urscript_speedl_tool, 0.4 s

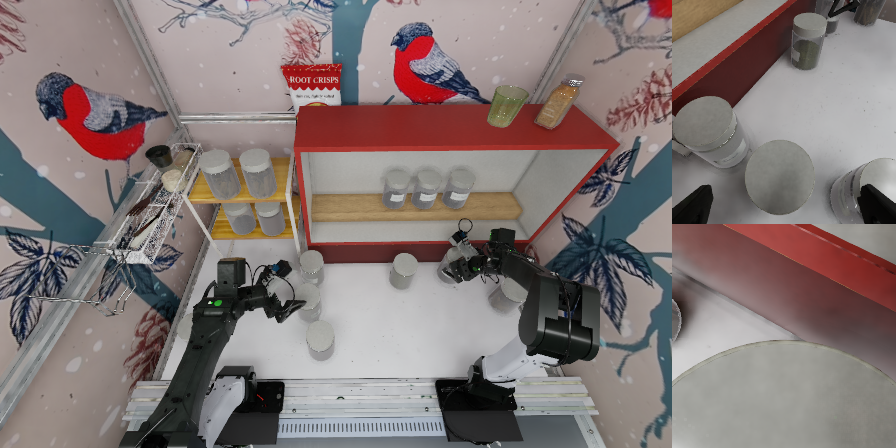R 400 799 494, -31 81 50, 86 1 51, 80. L -115 690 349, 74 51 43, 51 -1 -86, 92. Camera 883, 0 76 65, 100 0 0

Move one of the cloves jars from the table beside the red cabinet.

speedl(in_tool([-0.024, 0.009, 0.014, -0.02, -0.04, 0.01]), a=5) # right
rq_move(51) # right
speedl(in_tool([0.000, 0.000, 0.000, 0.00, 0.00, 0.00]), a=5) # left
rq_move(0) # left
